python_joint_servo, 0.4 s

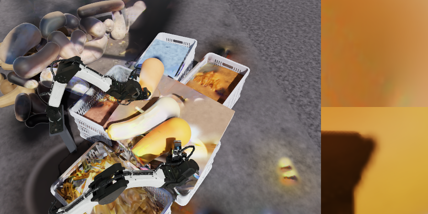R joints 3 144 110 -8 -63 -40, 572 -132 75, 29 91 -30, 95 -30 1, 42. L joints -11 119 74 -2 -32 -67, 516 296 52, 67 41 -63, 74 -49 47, 93. Camera 328 -664 1098, 19 61 -77, 95 -30 0
right.servo_j([0.045, 2.519, 1.915, -0.139, -1.105, -0.701])
right.gripper.move(0.042)
left.servo_j([-0.200, 2.076, 1.286, -0.042, -0.565, -1.166])
left.gripper.move(0.093)

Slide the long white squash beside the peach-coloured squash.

left.servo_j([-0.170, 2.050, 1.388, -0.255, -0.482, -1.155])
left.gripper.move(0.052)
